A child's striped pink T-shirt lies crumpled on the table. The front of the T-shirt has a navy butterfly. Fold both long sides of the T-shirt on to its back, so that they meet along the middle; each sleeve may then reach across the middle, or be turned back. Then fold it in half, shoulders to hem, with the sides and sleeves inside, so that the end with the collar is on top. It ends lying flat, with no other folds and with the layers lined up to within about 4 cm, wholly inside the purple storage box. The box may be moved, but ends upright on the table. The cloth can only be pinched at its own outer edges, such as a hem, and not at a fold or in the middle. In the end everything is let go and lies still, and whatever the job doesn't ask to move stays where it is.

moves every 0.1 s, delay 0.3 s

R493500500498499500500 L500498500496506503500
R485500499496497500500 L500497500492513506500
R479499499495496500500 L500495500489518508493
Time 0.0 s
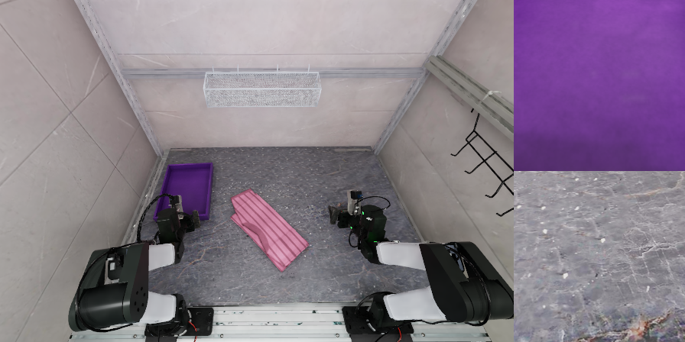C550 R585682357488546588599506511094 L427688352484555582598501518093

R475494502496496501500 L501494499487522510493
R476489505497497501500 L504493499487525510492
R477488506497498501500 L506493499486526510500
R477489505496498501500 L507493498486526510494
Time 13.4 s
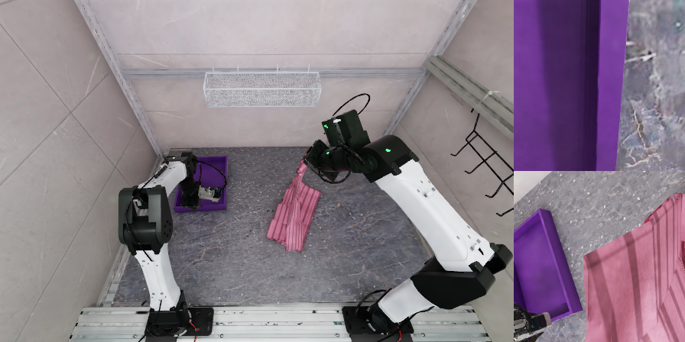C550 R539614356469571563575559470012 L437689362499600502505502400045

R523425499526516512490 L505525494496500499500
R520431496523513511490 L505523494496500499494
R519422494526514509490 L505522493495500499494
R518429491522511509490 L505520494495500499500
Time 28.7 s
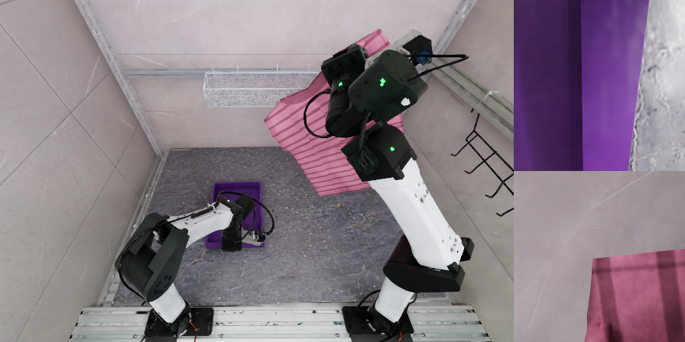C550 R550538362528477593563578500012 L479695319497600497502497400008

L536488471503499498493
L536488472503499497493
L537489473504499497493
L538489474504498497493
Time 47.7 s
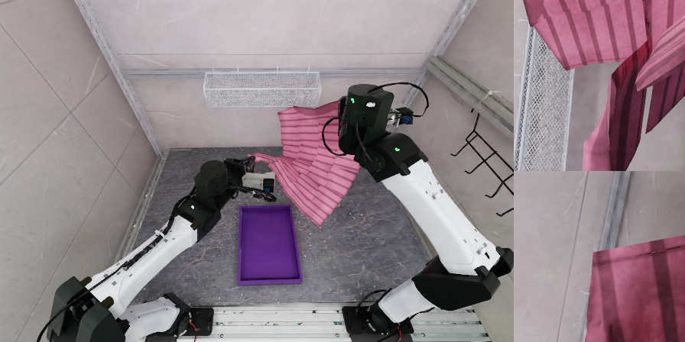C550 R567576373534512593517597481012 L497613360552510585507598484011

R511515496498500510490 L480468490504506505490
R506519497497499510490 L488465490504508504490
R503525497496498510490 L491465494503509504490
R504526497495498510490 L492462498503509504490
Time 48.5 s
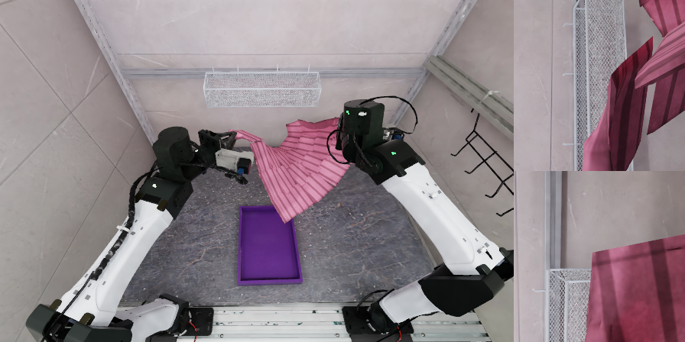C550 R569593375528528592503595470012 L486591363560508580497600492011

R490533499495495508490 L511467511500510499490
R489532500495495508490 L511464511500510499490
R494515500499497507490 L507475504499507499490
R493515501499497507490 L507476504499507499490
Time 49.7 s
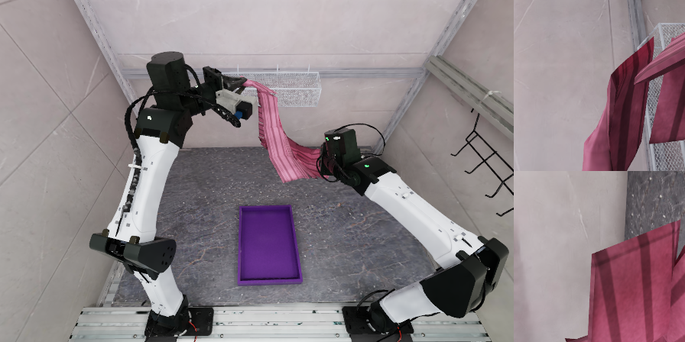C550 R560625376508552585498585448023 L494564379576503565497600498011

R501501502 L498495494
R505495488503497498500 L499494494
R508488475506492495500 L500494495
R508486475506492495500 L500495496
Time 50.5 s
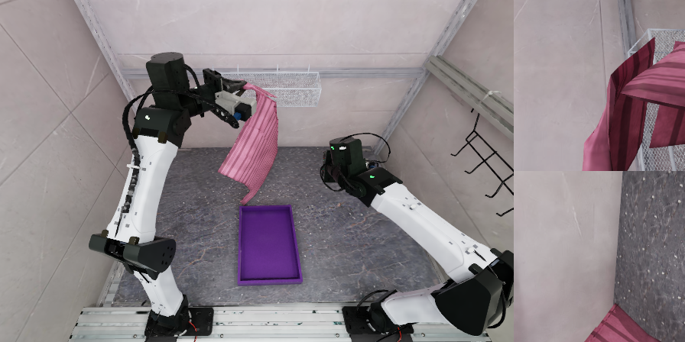C550 R562626371505550587502587450035 L494565378577506564496600495011

R503485486505493496505 L499497497
R502487488505493496505 L499497497
R503489487504493496500 L500498499
R503487487505494496500
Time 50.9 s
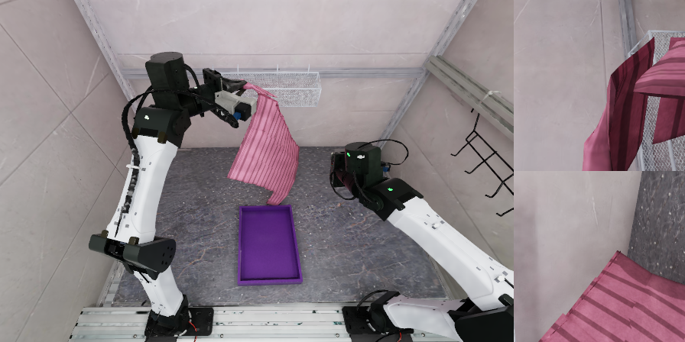C550 R564620364500544590509590456042 L494565378577506564497600495011

R503486489505495497500 L500502502
R502489489504495497500 L500502503
R502490490504495497500 L500502502
R502489490504495497500 L501502502
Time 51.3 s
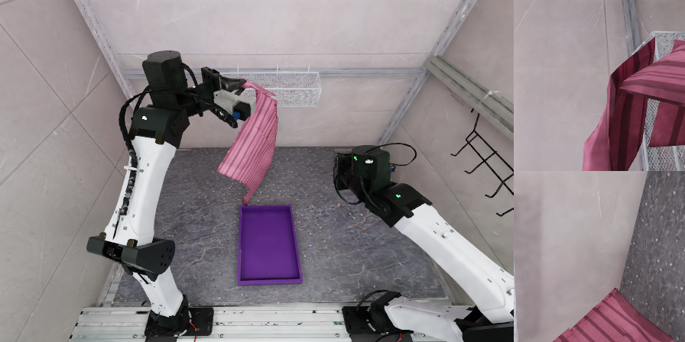C550 R564619361497542591513590459045 L494564377577505564497600496011

R502490492504496498500 L500502502
R501491495503497498500 L500502502
R501492497503498499500 L500502503
R501493498 L500502502
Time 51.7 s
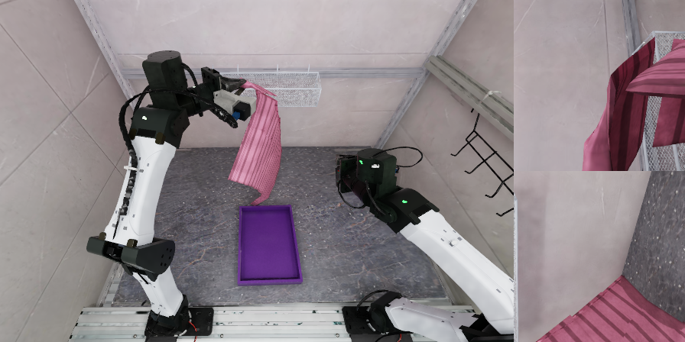C550 R565618359494540591516591461045 L494564377577505564497600496011

R501493498 L500502502
R501493498 L500502502
R501494498 L500502502
R501495498 L500502502
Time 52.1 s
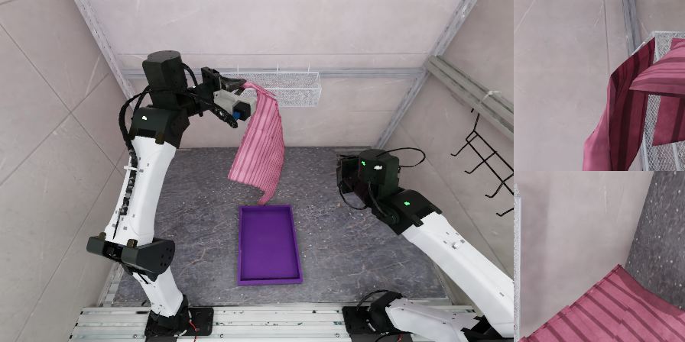C550 R565617358494539592517591462045 L494564377577505564497600496011

R500498499 L500502502
L501502502
L501502502
L500502502
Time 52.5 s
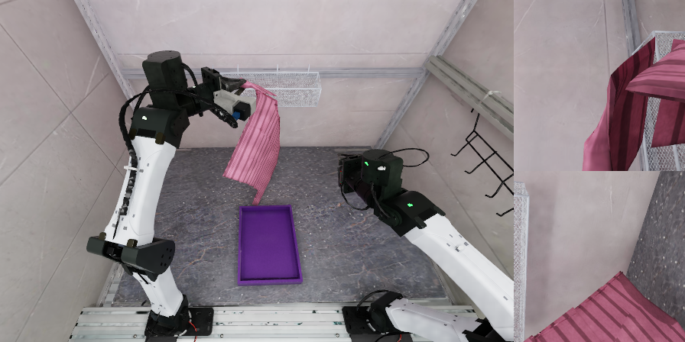C550 R565615358493537592518592464045 L494564377577505564497600496011

L500502502
hold
hold
hold
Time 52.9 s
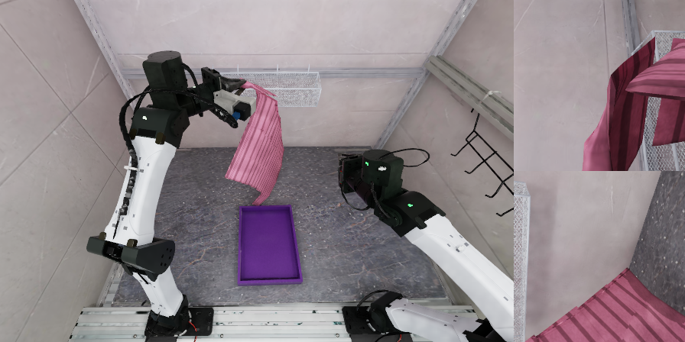C550 R565615358493537593518592465045 L494564377577505564497600495011

hold
hold
hold
hold
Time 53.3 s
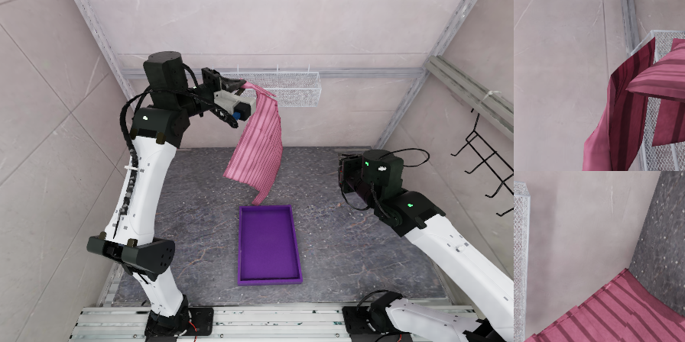C550 R565615358493537593518592465045 L494564377577505564497600495011

hold
hold
hold
hold
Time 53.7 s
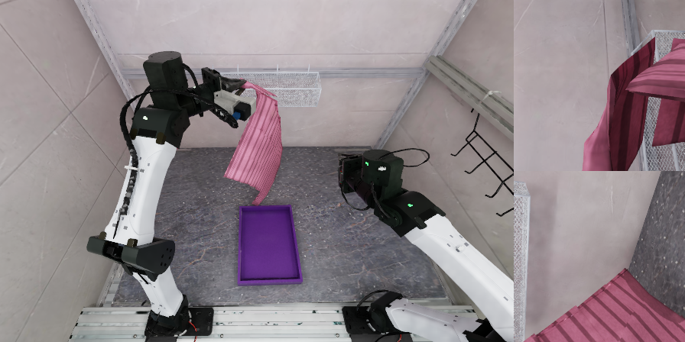C550 R565615358493537593518592464045 L494564377577505564497600496011

hold
hold
hold
hold
hold
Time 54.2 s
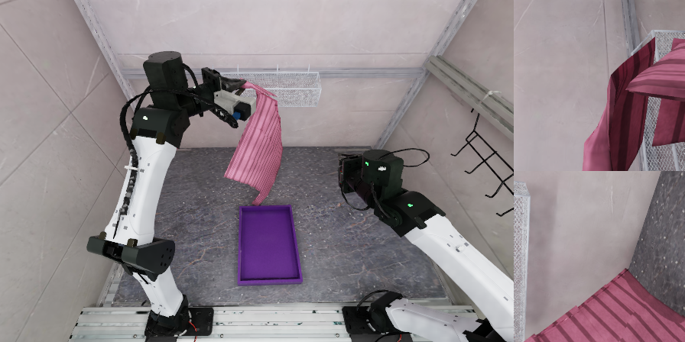C550 R565615358493537593518592464045 L494564377577505564497600496011

hold
R487495496499496497500
R473489491500491494500
R462484487500487491500
R459478485501486490500
R462476485501487489500
R464478485500487488500
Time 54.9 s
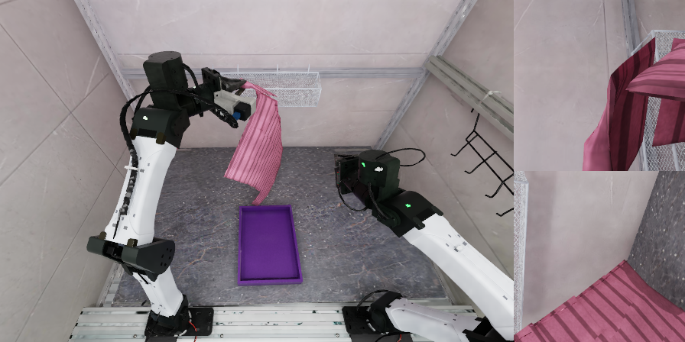C550 R560615356489538592522591465045 L494564377577505564497600496011

R463481484500487487500
R464483484499487486500
R464484483500487486500
R465484482500487486500
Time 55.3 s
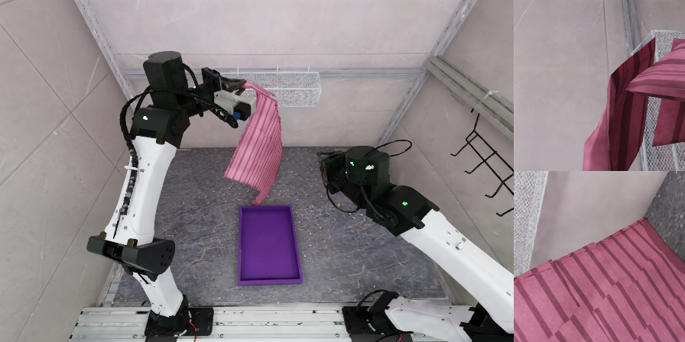C550 R546608353477538590533590471045 L494564377577505564497600496011

R466485479500486486500
R468486479501487486500
R470488475501487486500
R471490472502486486500
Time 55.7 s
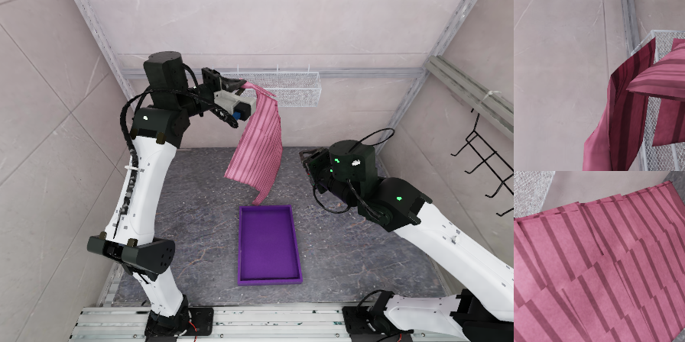C550 R532602348467540586546586478045 L494564377577505564497600495011

R474491471502487486500
R476491469503487487500
R476491468504487487500
R477492468504487487500
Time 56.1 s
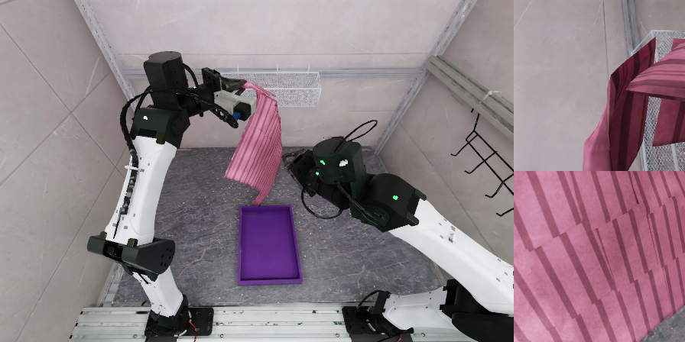C550 R520598341458542580557581487045 L494564377577505564497600495011

R476491468504487487500
R477492469504487487500
R479493471504488487500
R488497479503492489500
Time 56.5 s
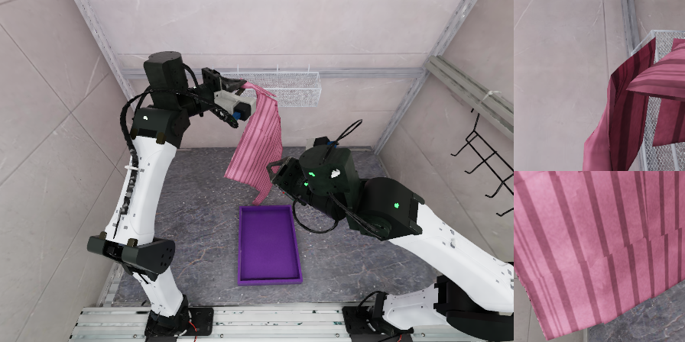C550 R510595331450544575565576499045 L494564377577505564497600495011

R491498483503493490500
R493499485503494491500
R492497484503494492500
R492497485503494493500
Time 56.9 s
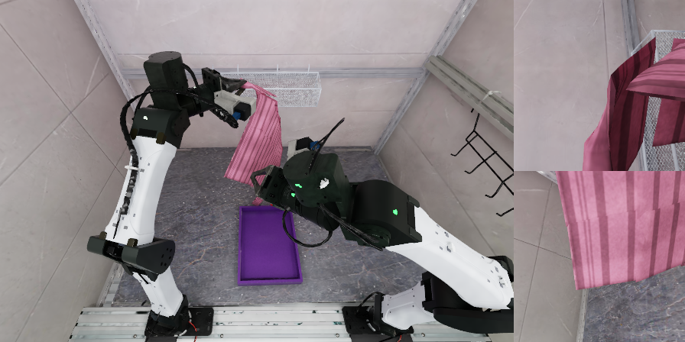C550 R501592323444546569570571510045 L494564377577505564497600495011

R495498488502496493500
R497498491502497494500
R497498491502497494500
R498499491502497495500
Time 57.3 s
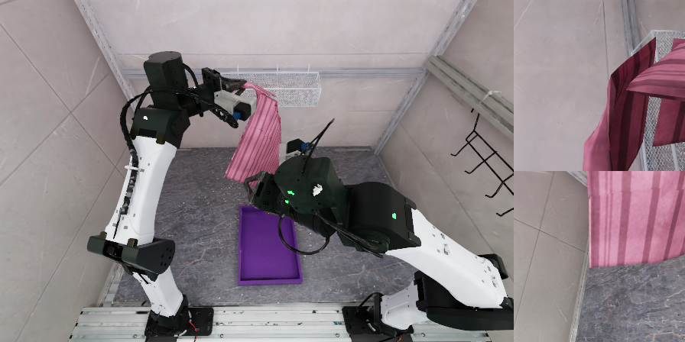C550 R498591318442547566572567516045 L494564377577505564497600495011

R498499491502497495500
R498499492502497495500
R499499495501498496500
R501499496501499496500
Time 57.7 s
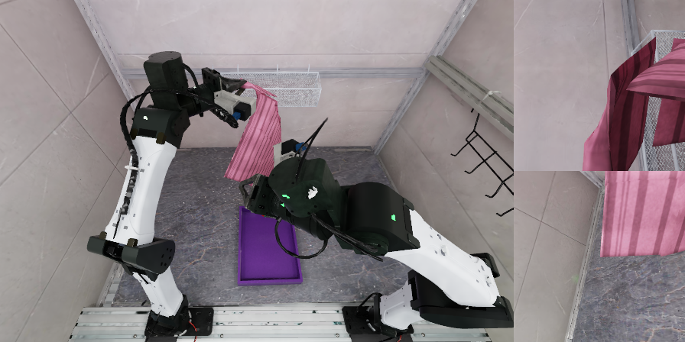C550 R496590316441548565574565519045 L494564377577505564497600495011

R502501497501500497500
R502500497501500497500
R502500498
R503500498
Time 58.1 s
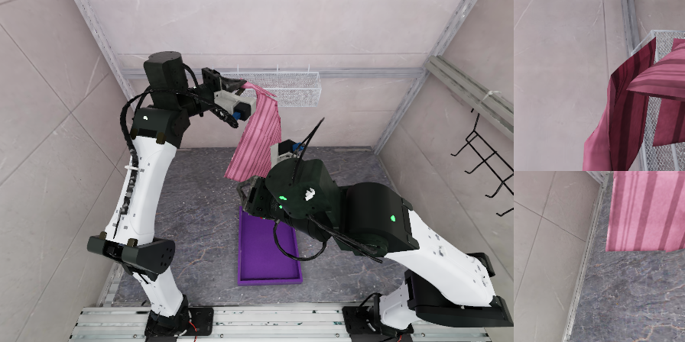C550 R495590315440549564574564521045 L494564377577505564497600495011

R502500498
R502500499
hold
hold
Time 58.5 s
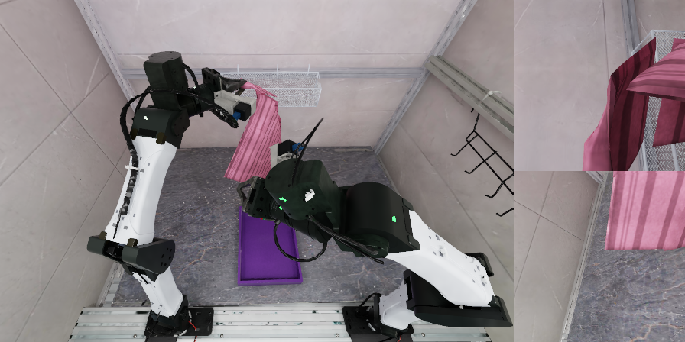C550 R495590314441549564575563521045 L494564377577505564497600495011

hold
hold
hold
R494506513502500504500
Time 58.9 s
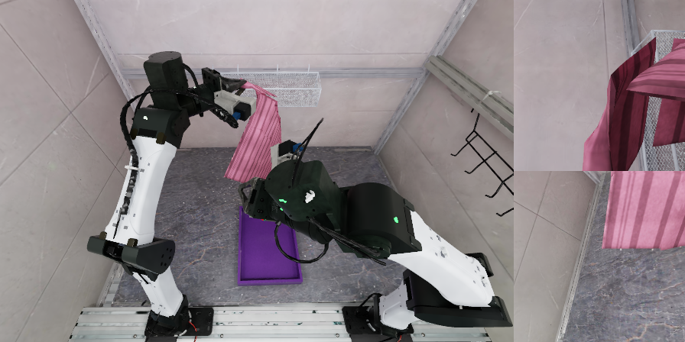C550 R495590314442550564576561522045 L494564377577505564497600495011

R488512525504501508500
R485515530504501511500
R483505534506500516500
R481493533508499521500
R484485527508498521500
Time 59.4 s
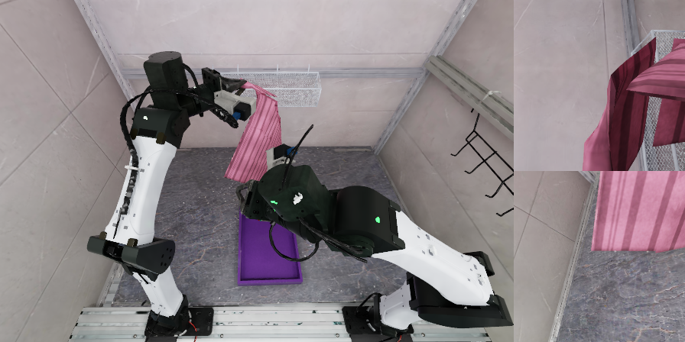C550 R494597318444551565578559521045 L494564377577505564497600495011

R484483525508498520495
R483482521507497518495
R486485518506497515500
R486489516504497512500
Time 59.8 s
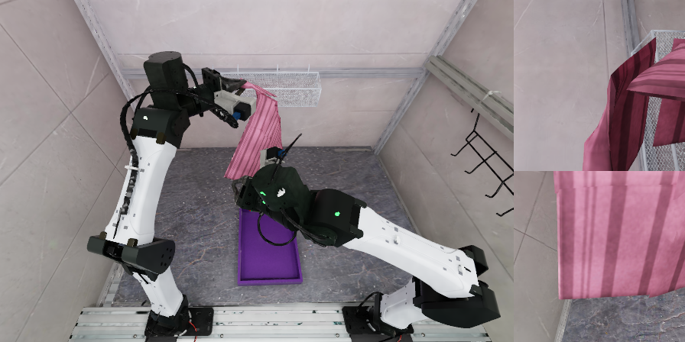C550 R489604330441542569572566522044 L494564377577505564497600495011

R485495514503497508500
R485501512502497506500
R488503509501497504500
R490499507501498504500
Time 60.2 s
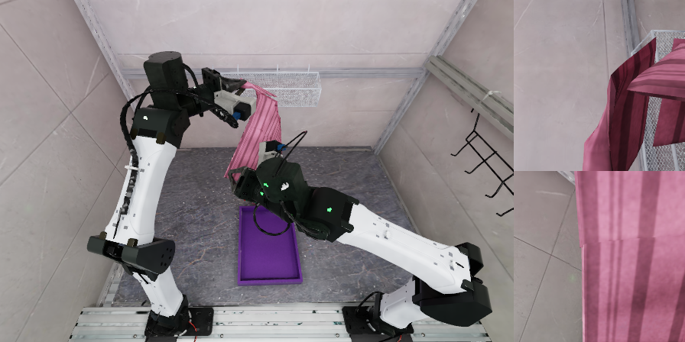C550 R486601335437533571566571525041 L494564377577505564497600495011

R492497507501498504500
R491497508501498504500
R491496509501498504500
R491492509501498505500
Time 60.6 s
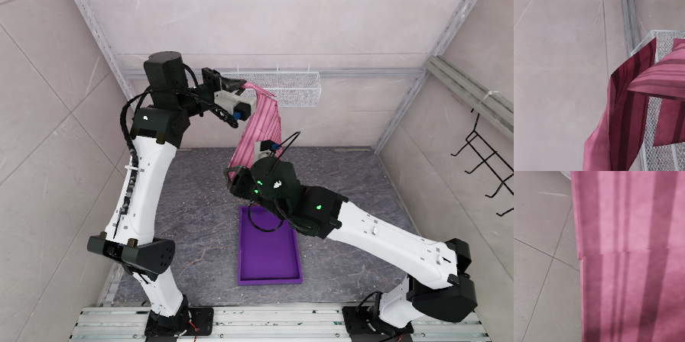C550 R483604337437532570565572525041 L494564377577505564497600495011

R493489506502498506487
R495487504502498506487
R497487502502498505493
R498488502502498505500
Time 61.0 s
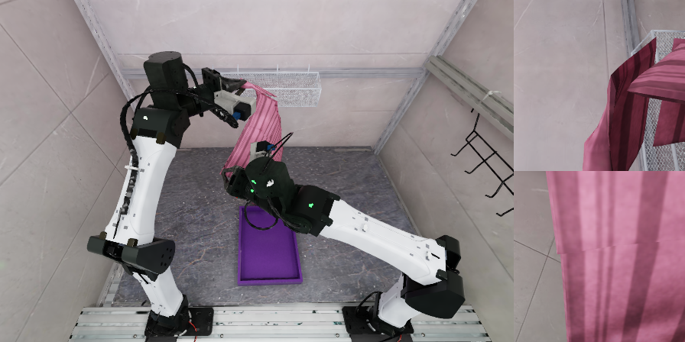C550 R481606340437534570566571525036 L494564377577505564497600495011

R498489502502498505500
R498489502501498505500
R498491502501498504490
R499493501501499503490
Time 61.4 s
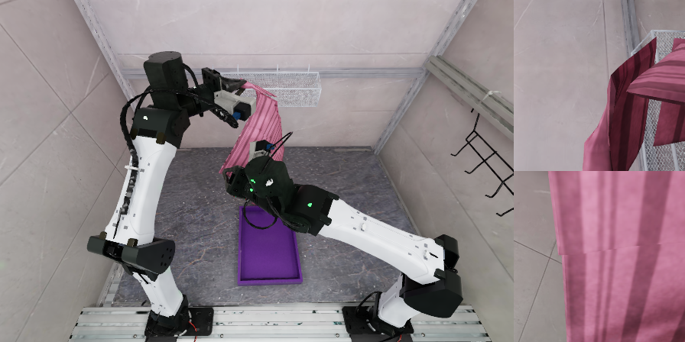C550 R481606340437533570565572525029 L494564377577505564497600495011

R499495500501499502494
R500496499
R501498499
hold
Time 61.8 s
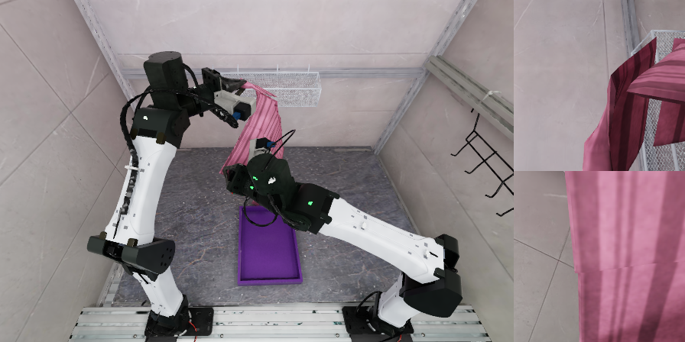C550 R480604340435530570562573527019 L494564377577505564497600495011

R502500500500500500490
R502500500500500500490
R502500500500501500495
R501500499
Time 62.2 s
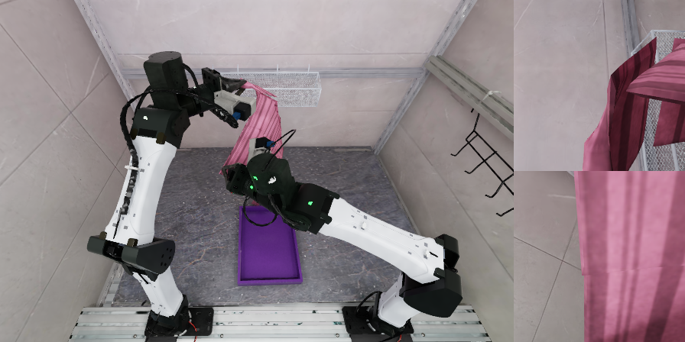C550 R480603340434529569562574528017 L494564377577505564497600495011

hold
hold
R502500500500501500488
R502500500500501500488
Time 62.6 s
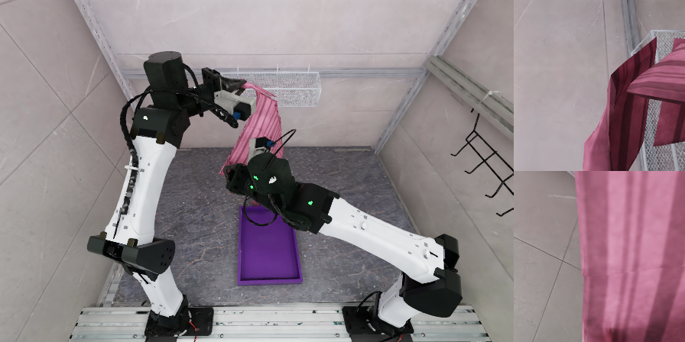C550 R480603340434529569561574528012 L494564377577505564497600495011

R502500500500501500489
hold
hold
hold
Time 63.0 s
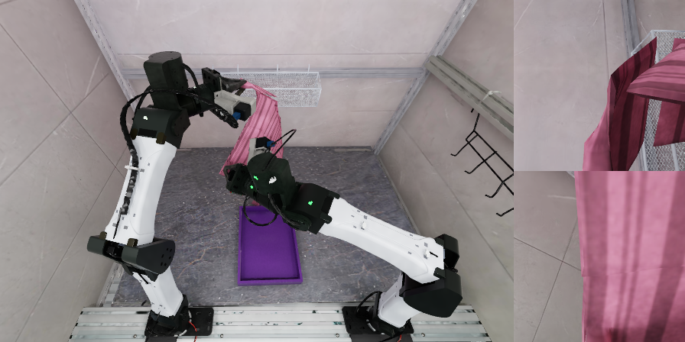C550 R480603341434529570562574527011 L494564377577505564497600495011

hold
hold
hold
hold
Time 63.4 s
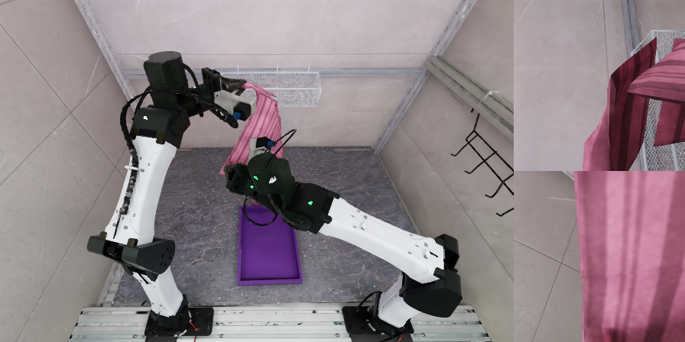C550 R480603341435529570562574527011 L494564377577505564497600495011

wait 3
R507499506502499492490 L497496507500497499490
R515498512506498485490 L494493514501494499490
R522496515509497478490 L492491520501491498490
R524494518510497475490 L490493523500489497490
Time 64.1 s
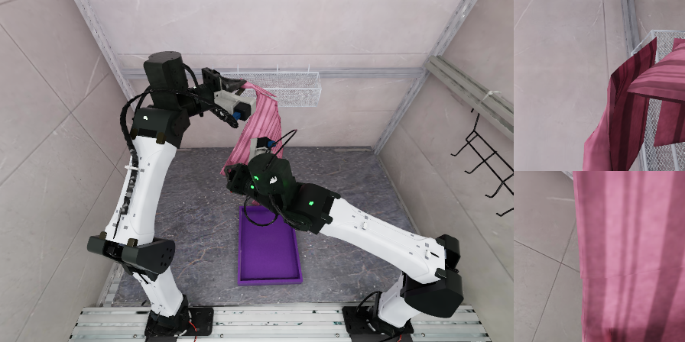C550 R481603341435529570562574527012 L494564377577505564497600496011

R523498516510495472490 L489495524500489496490
R521503516510495470490 L488495524500488495490
R520511518509495467490 L488494524502488494490
R518517519509495466490 L487489524504488493490
